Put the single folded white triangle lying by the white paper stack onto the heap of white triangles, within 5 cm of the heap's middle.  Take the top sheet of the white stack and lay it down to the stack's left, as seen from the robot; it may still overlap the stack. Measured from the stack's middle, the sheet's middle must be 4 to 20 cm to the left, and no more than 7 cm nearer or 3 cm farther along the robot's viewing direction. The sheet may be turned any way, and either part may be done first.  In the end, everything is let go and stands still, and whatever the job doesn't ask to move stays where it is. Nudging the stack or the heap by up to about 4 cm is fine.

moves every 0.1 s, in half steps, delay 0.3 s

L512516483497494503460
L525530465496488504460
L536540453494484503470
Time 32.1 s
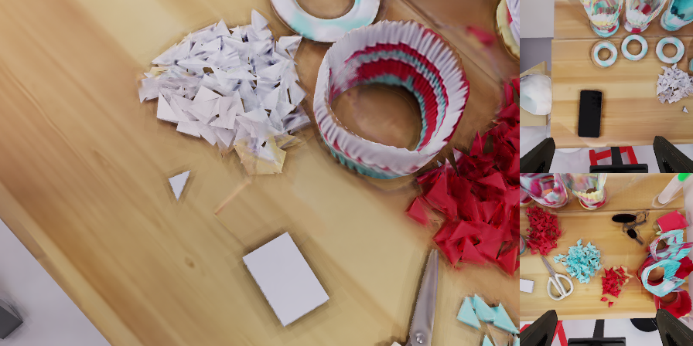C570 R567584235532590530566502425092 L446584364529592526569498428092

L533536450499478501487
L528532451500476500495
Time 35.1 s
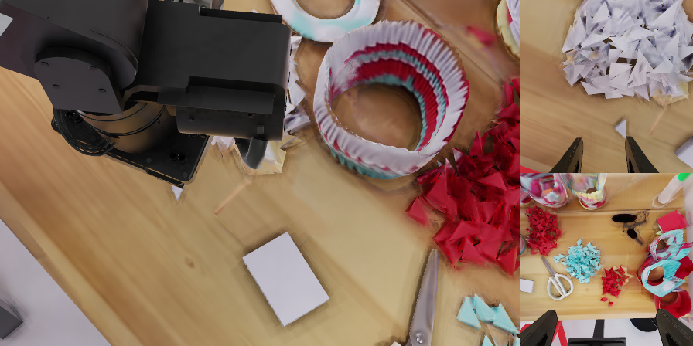C570 R567584235532590530566502425092 L484646310503599514594502466041

L506522489
L505520490
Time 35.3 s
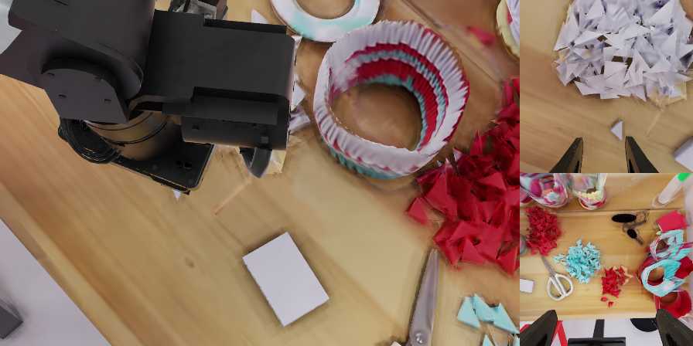C570 R567584235532590530566502425092 L485648309503599514594502466041

L503514492
L503508494
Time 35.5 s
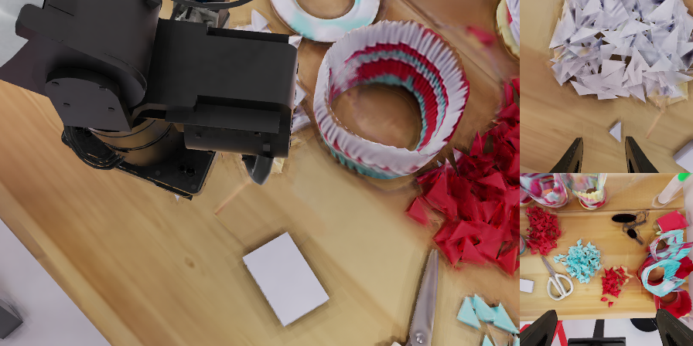C570 R567584235532590530566502425092 L486649309503599514594501466041

L503506494
L502506496
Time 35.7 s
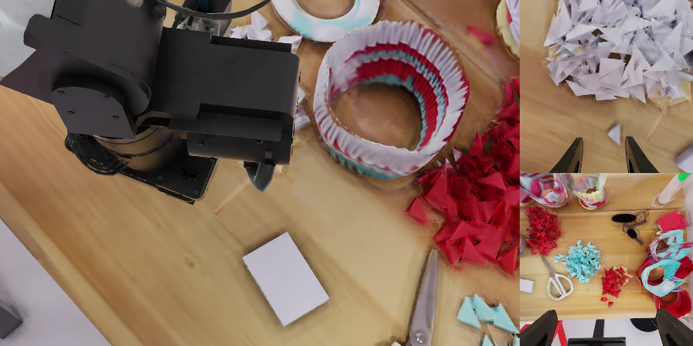C570 R567584235532590530566502425092 L486650308503599514594502466041

L502506496
L500506497
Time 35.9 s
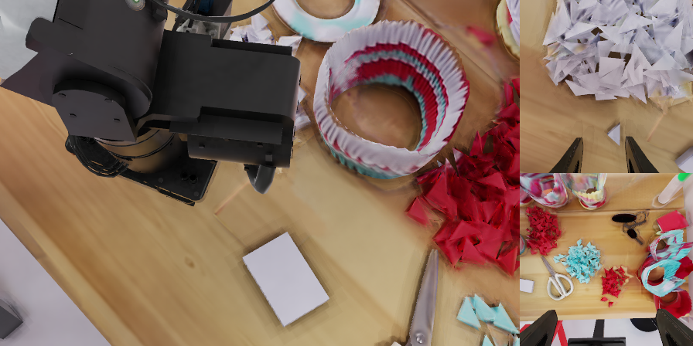C570 R567584235532590530566502425092 L486650308503599514594502466041

L501504499
hold
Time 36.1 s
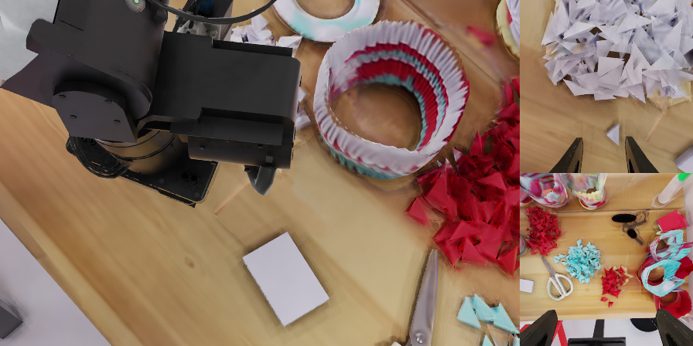C570 R567584235532590530566502425092 L486651308503599514594502466041

hold
hold
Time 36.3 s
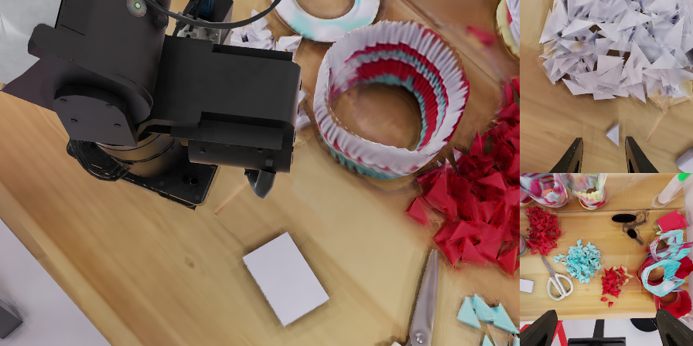C570 R567584235532590530566502425092 L486651308503599514594502467041

hold
L502502496
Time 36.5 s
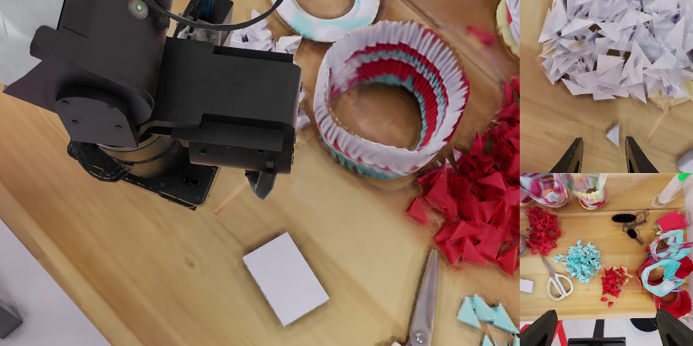C570 R567584235532590530566502425092 L486651308503599514594502467041

L505506490
L505508487
L505508490
L507506493
L507508493
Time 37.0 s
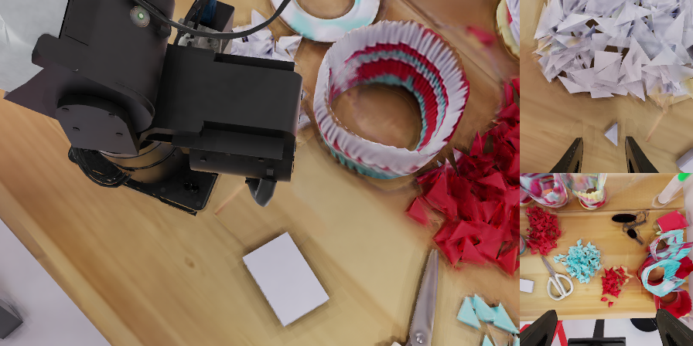C570 R567584235532590530566502425092 L486652307503599514594502466041

L506508495
L504508496
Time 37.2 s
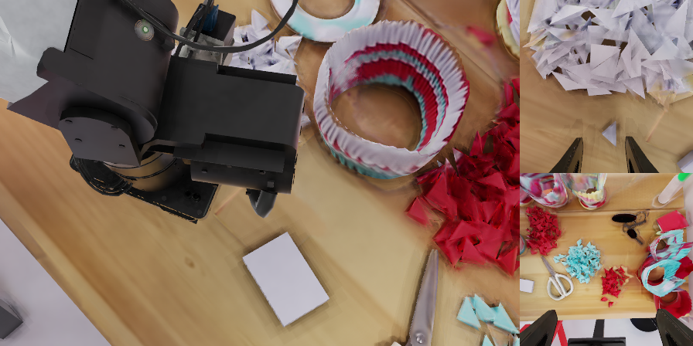C570 R567584235532590530566502425092 L486653306503599514594502466041

L503508500
L501512501
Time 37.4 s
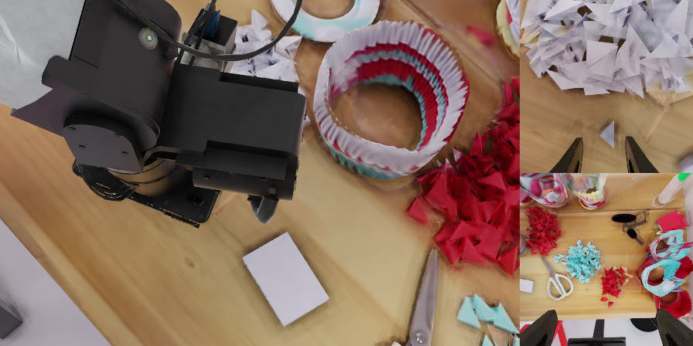C570 R567584235532590530566502425092 L487654305503599514594502466041

L499514501
L497514503
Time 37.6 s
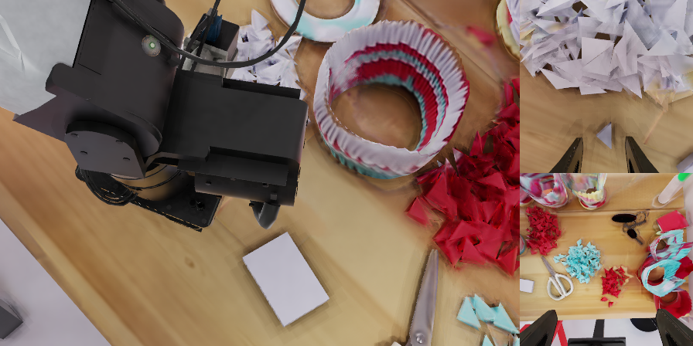C570 R567584235532590530566502425092 L487655305503599513594501466041

L500500500
hold
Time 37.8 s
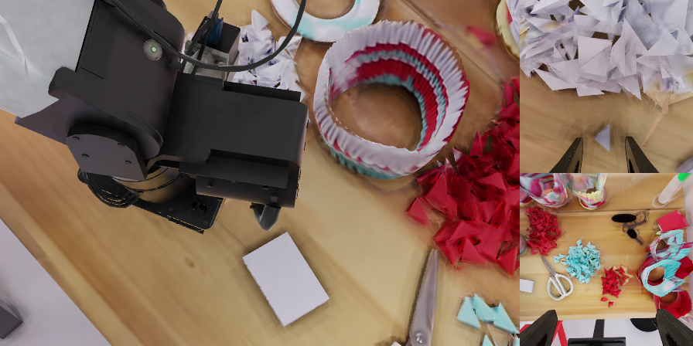C570 R567584235532590530566502425092 L487655305504599513594501466041

hold
hold
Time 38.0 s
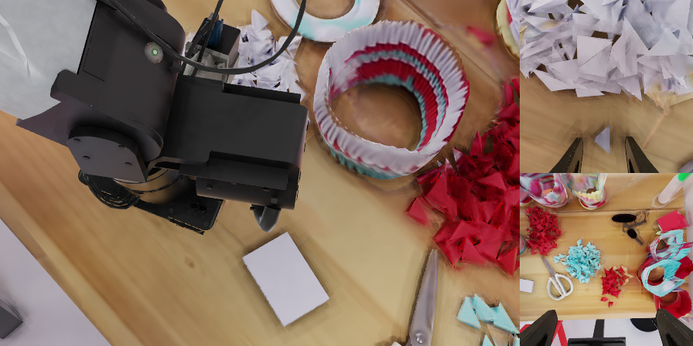C570 R567584235532590530566502425092 L487656305504599514594501467041

L500500500500500500467
L500500500500500500467
L500500500500500500487
hold
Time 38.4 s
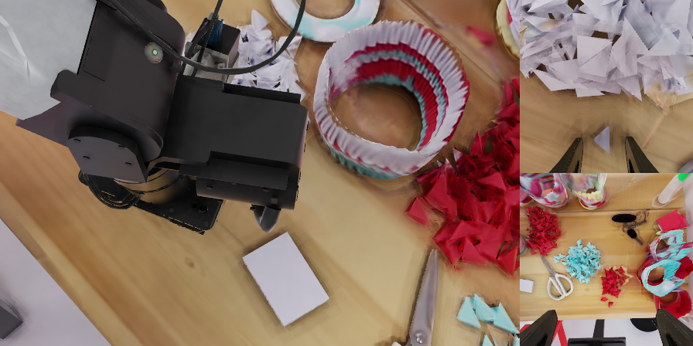C570 R567584235532590530566502425092 L487656304504599514594501467021

hold
hold
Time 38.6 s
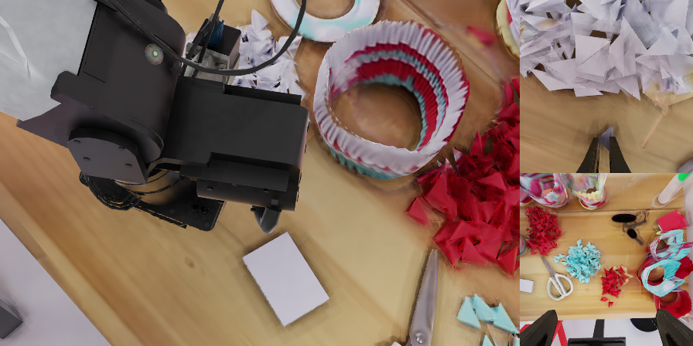C570 R567584235532590530566502425092 L488656304504599513594501467011

L500476503499516501505
L501452504496532504500
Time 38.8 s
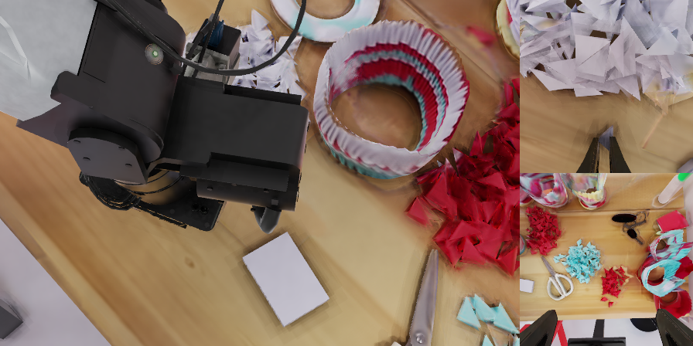C570 R567584235532590530566502425092 L488656304504599513594501467011

L513418523494546503500
L537384539490554495500
L559386563489552488500
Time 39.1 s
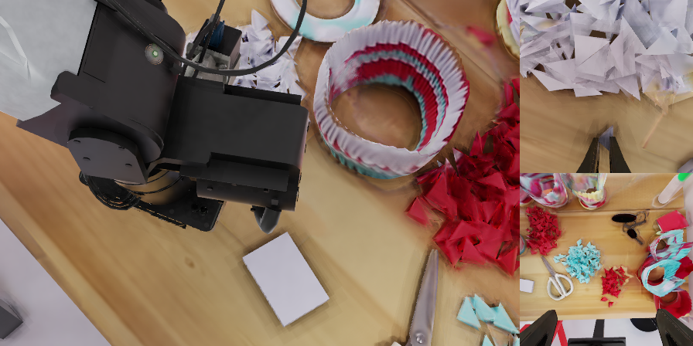C570 R567584235532590530566502425092 L487656304502599514593503464011

L560410573489552485500
L547438571492548491500
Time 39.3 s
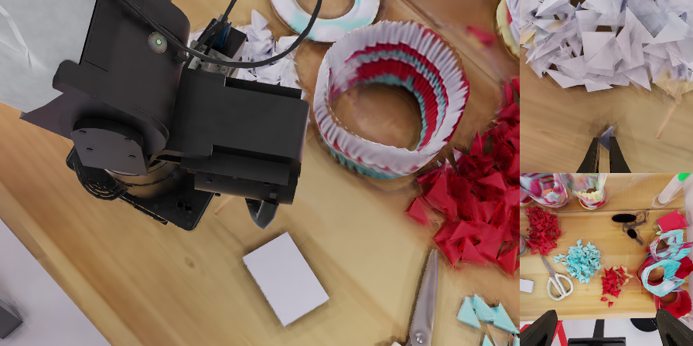C570 R567584235532590530566502425092 L485652306497599512589509455011

L539468568493548496500
L540490561493546496500
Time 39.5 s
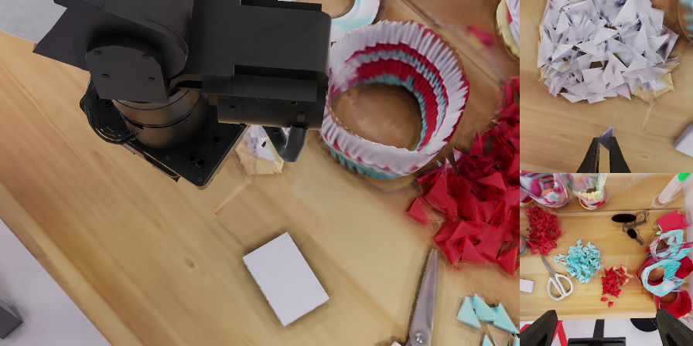C570 R567584235532590530566502425092 L491644313501600509582505443011

L531510553493542498500
L531512545494536497500
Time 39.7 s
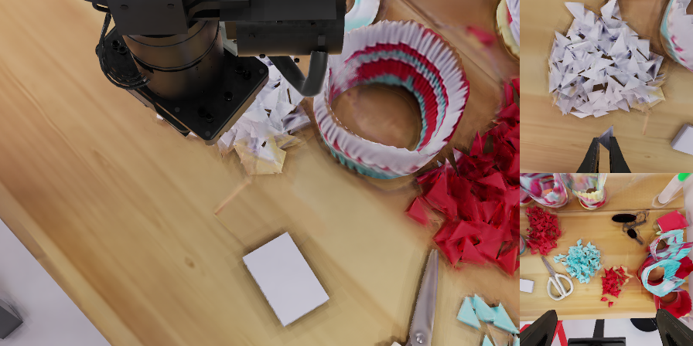C570 R567584235532590530566502425092 L492642317501600508578504438011

L530496529496526493500
L529496522497524491500
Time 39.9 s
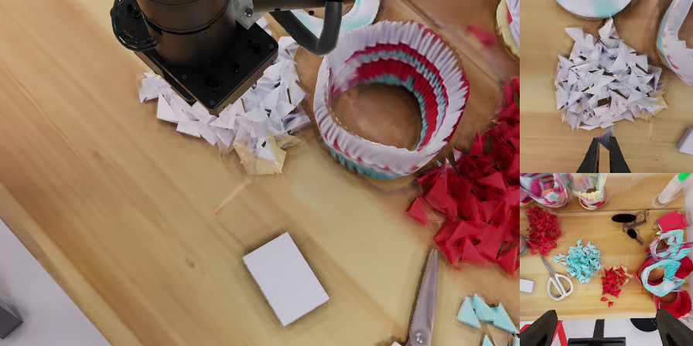C570 R567584235532590530566502425092 L494643322500600506572504431011

L528498518496522490500
L525502518496520493500
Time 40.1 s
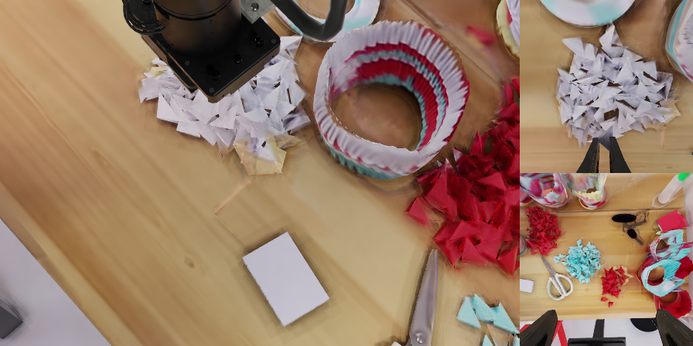C570 R567584235532590530566502425092 L494646325498600504566504425011

L519504518495518494500
L519504515496518493500
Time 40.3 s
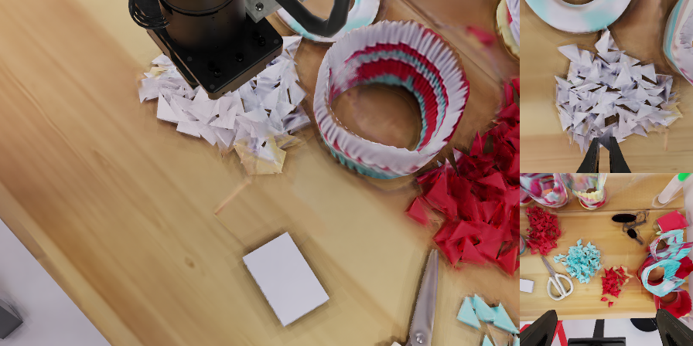C570 R567584235532590530566502425092 L496646326499600504562504422011

L519502515496516493500
L514504515497516494500
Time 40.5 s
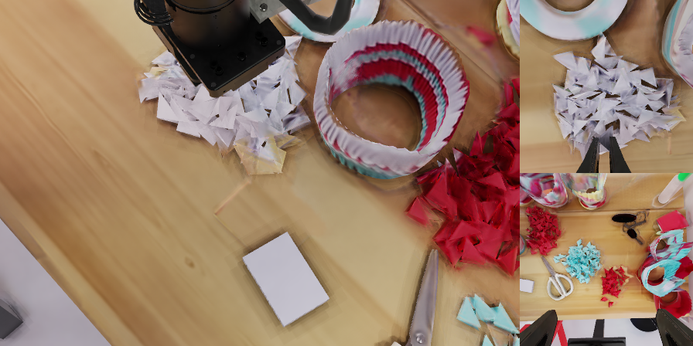C570 R567584235532590530566502425092 L496648327499600503559503419011

L512504516496514496500
L511500515497510494500
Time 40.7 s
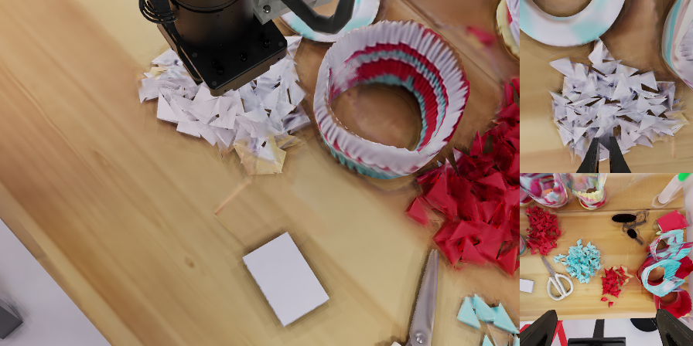C570 R567584235532590530566502425092 L497649327500600503556503417011

L510496510497506494500
L508494509497504494500
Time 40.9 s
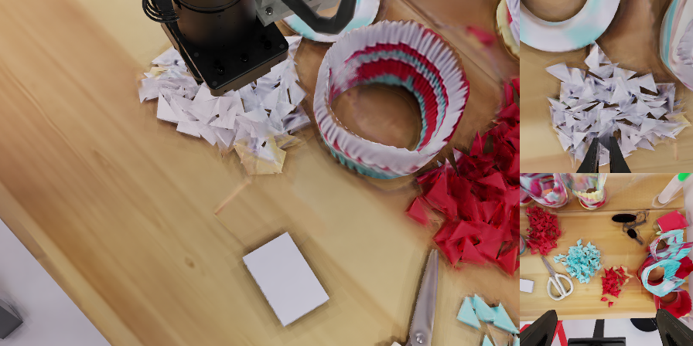C570 R567584235532590530566502425092 L498650328500600502553502415011

L507494507
L507494507
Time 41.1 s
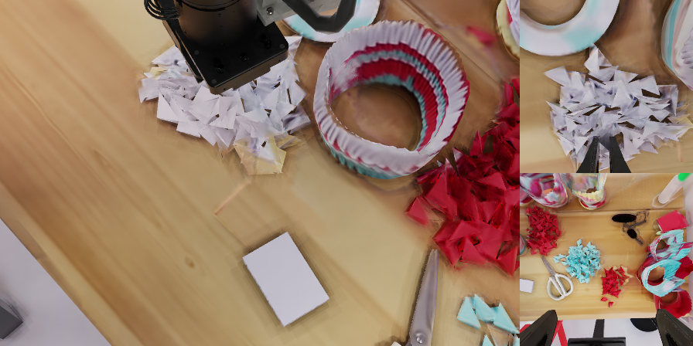C570 R567584235532590530566502425092 L498651328500600502551502414011

L507494507
L504494507
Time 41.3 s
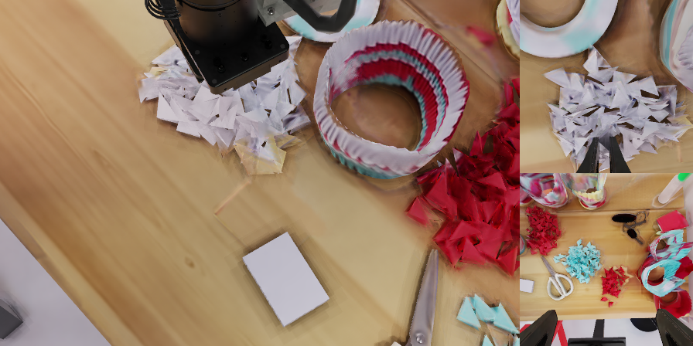C570 R567584235532590530566502425092 L498651328500600502551502414011

L504494504
L503494503
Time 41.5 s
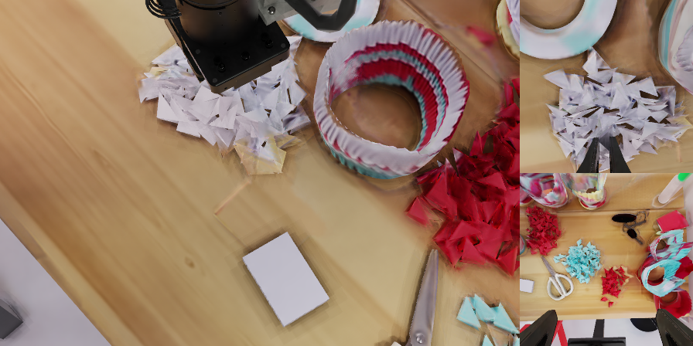C570 R567584235532590530566502425092 L498651329501600502551501414011

L503494500
L503494500
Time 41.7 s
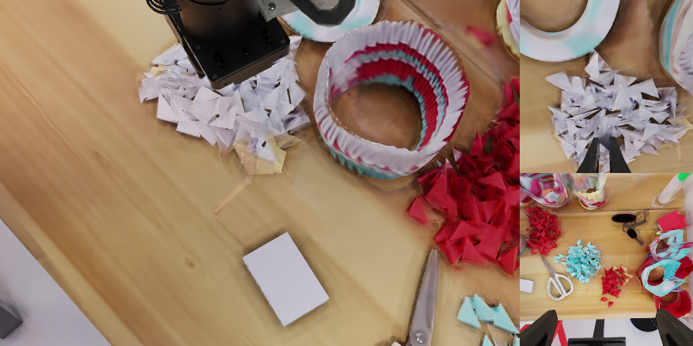C570 R567584235532590530566502425092 L498651329501600501551500414011

L504494502
L501494501
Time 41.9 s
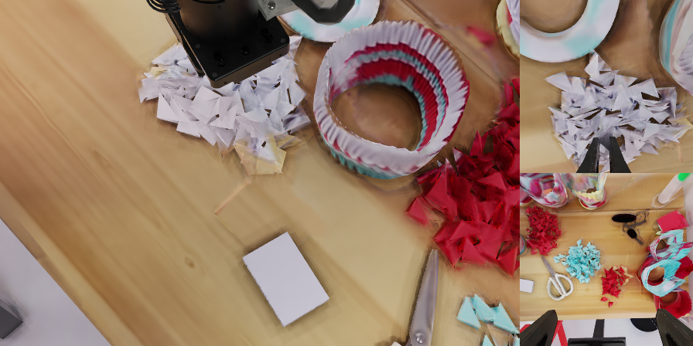C570 R567584235532590530566502425092 L498651329501600501550500414011

L501494501
L501494501
L503494500
L503494500
L503494500
L503496500
L503496500
L503496500
L503496500
L503496500
L501496501
L501496501
L501496501501500499516
L501496501500500500515
L501496501500500500508
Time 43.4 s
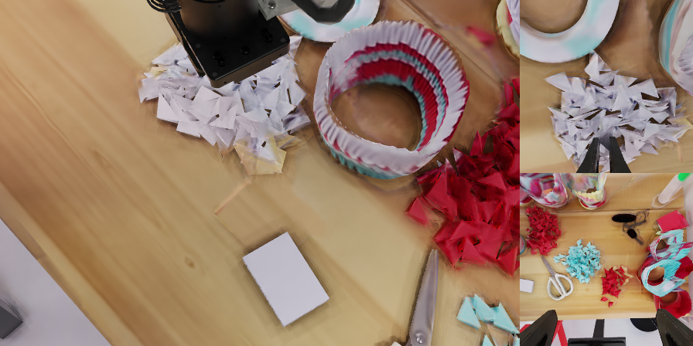C570 R567584235532590530566502425092 L499651329501600501550500414011

L503498500
hold
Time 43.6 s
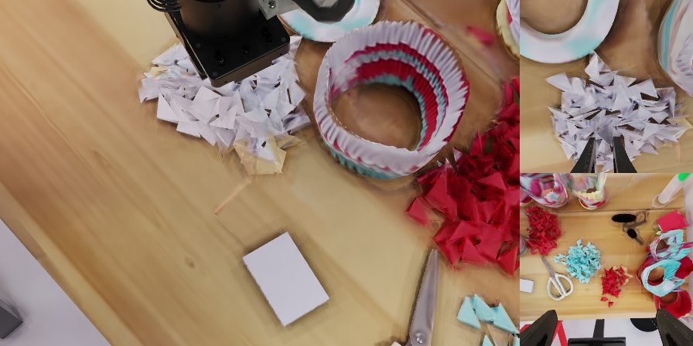C570 R567584235532590530566502425092 L499650329502600501550500414026

hold
L499488499
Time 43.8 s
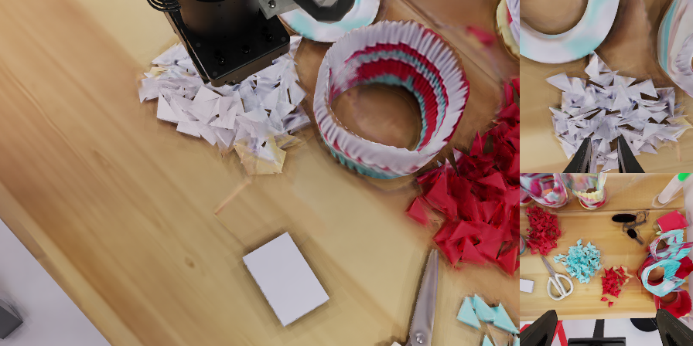C570 R567584235532590530566502425092 L499650329502600501550500414026

L497478500
L500458497501512501500
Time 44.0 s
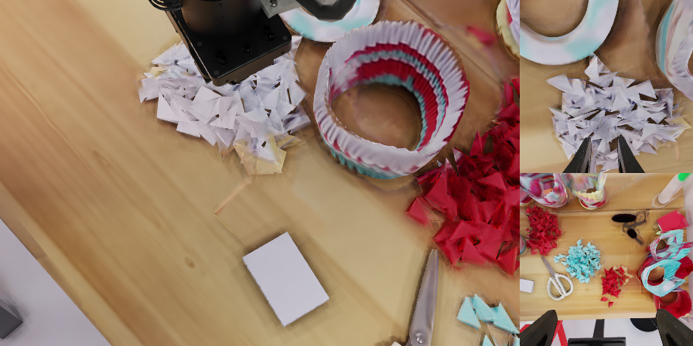C570 R567584235532590530566502425092 L499650329502600501550500414026

L503442492501524501500
L511438479501538499500
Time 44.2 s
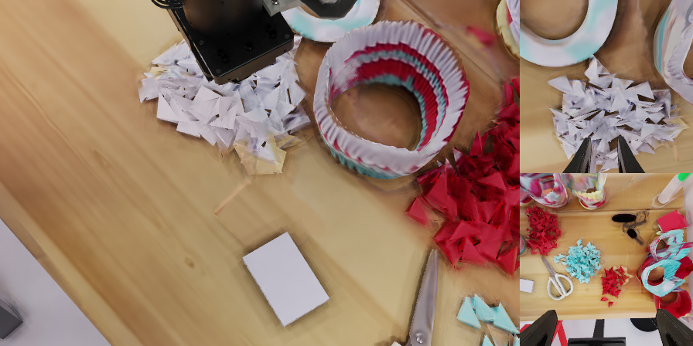C570 R567584235532590530566502425092 L499649329502600501550500414026

L515444464501548499500
L516462447501552501500
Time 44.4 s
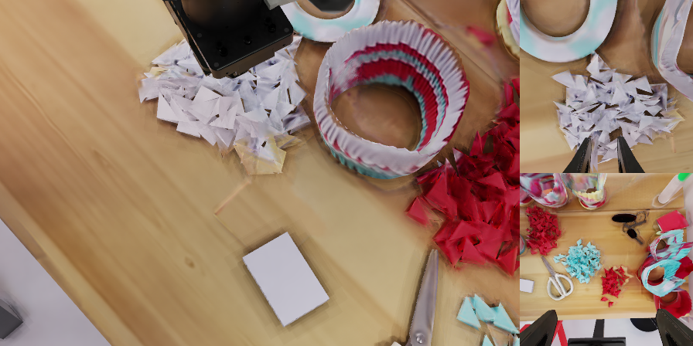C570 R567584235532590530566502425092 L499646329501600501549500413026

L519476430501556504500
L519492424501558504500
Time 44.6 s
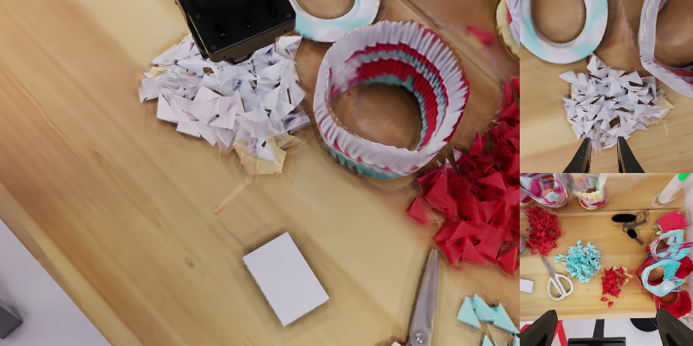C570 R567584235532590530566502425092 L500640329501600501542501409026

L519506424500556506500
L514522424501556510491
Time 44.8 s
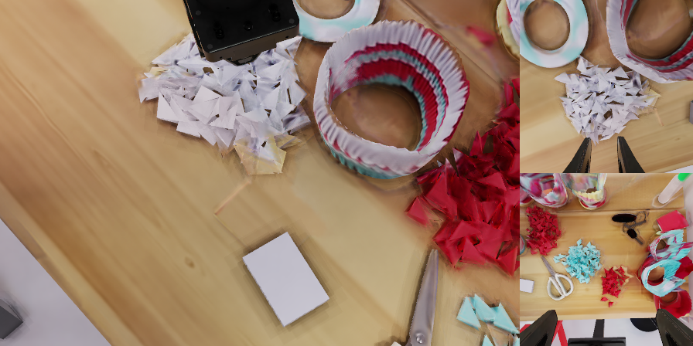C570 R567584235532590530566502425092 L501636325502600502531501405026

L514534424501556513491
L512544425501556516495
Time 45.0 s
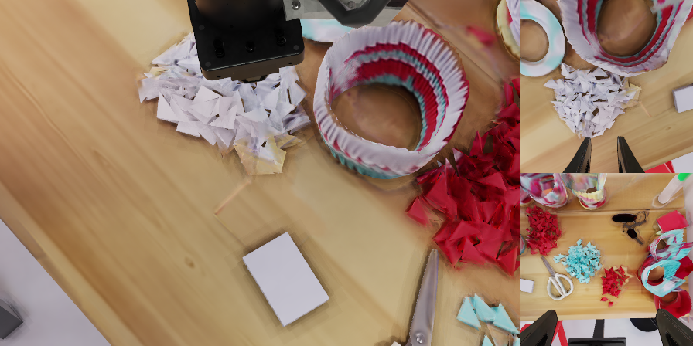C570 R567584235532590530566502425092 L504633320503600502517502402026

L512546425501556516500
L511548427501556513500
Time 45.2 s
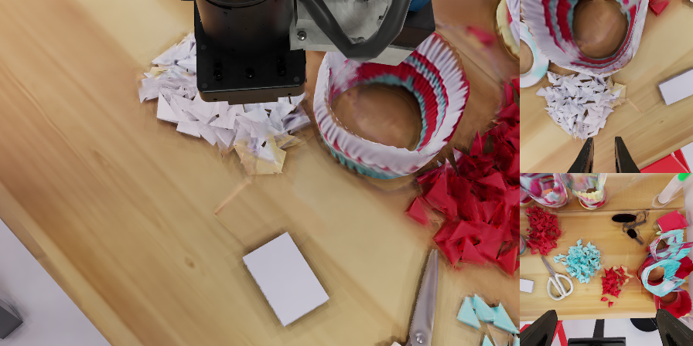C570 R567584235532590530566502425092 L506632313503600502501502400017

L511550427501556513500
L508554427502556514500
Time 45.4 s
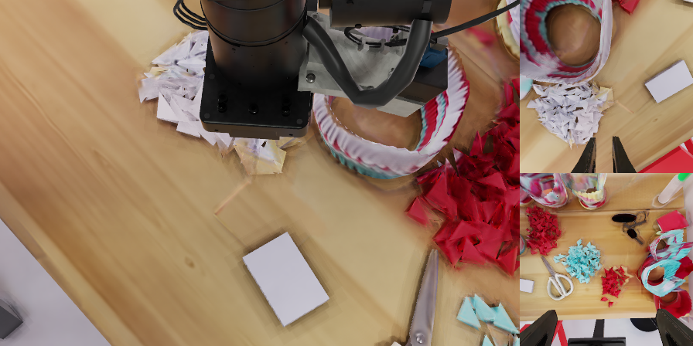C570 R567584235532590530566502425092 L507633309503600503491503400017

L509558428502556514500
L507564431502556514500
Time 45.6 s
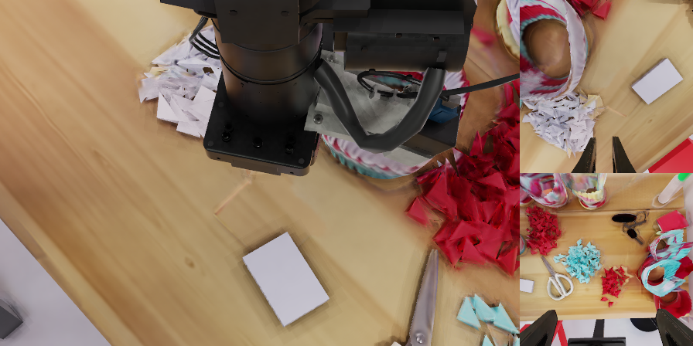C570 R567584235532590530566502425092 L509635302502600503474503403017

L506566437502554514500
L500556453501542513500
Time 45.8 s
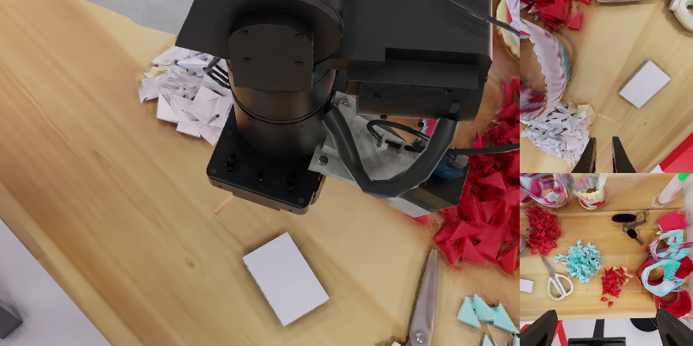C570 R567584235532590530566502425092 L510637298502600503465504406017

L498556463501538513500
L498556466500534511500
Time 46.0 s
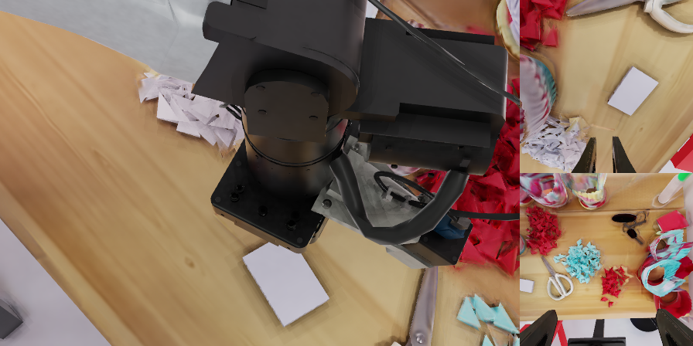C570 R567584235532590530566502425092 L512639293501600504453504412017

L498558466500532511500
L498558466500530511500
